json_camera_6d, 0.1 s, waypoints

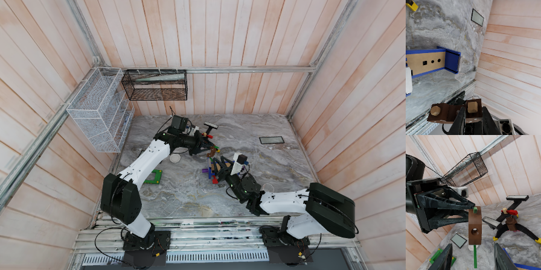R 72 109 756, -50 -72 48, 73 -5 68, 47. L 32 50 779, 86 19 47, 45 -72 -53, 20. Camera 880, 0 -63 -78
{"right": {"position": [0.072, 0.109, 0.756], "rotation": [0.467, -0.689, -0.555, 0.731, -0.053, 0.680], "gripper": 0.047}, "left": {"position": [0.032, 0.050, 0.779], "rotation": [-0.238, -0.672, 0.702, 0.453, -0.716, -0.532], "gripper": 0.020}}

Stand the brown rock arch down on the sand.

{"right": {"position": [0.061, 0.099, 0.771], "rotation": [0.465, -0.693, -0.551, 0.724, -0.060, 0.687], "gripper": 0.047}, "left": {"position": [0.033, 0.049, 0.779], "rotation": [-0.241, -0.673, 0.699, 0.452, -0.716, -0.533], "gripper": 0.005}}
